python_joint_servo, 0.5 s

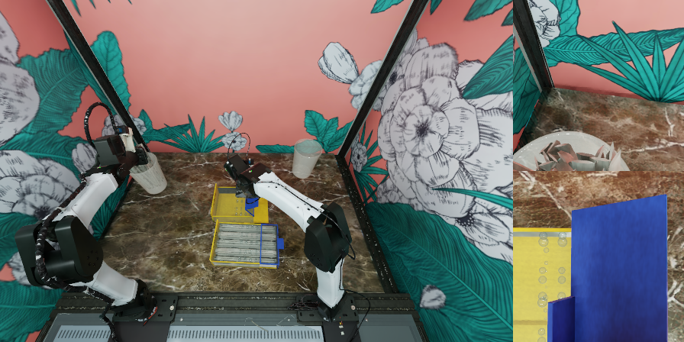R joints 42 112 101 -58 18 40, 375 -41 155, 45 0 -89, -2 -100 -1, 0. L joints 13 96 78 -8 3 2, 507 411 250, 88 15 -45, 17 -99 0, 13. Camera -52 -61 799, 64 -1 -77, 0 -100 1
right.servo_j([0.726, 1.959, 1.761, -1.008, 0.313, 0.692])
right.gripper.move(0.000)
left.servo_j([0.223, 1.683, 1.363, -0.146, 0.044, 0.027])
left.gripper.move(0.013)

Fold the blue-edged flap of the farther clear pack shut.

right.servo_j([0.583, 1.801, 1.431, -0.800, 0.256, 0.543])
left.servo_j([0.244, 1.717, 1.234, 0.052, 0.066, 0.029])
left.gripper.move(0.007)
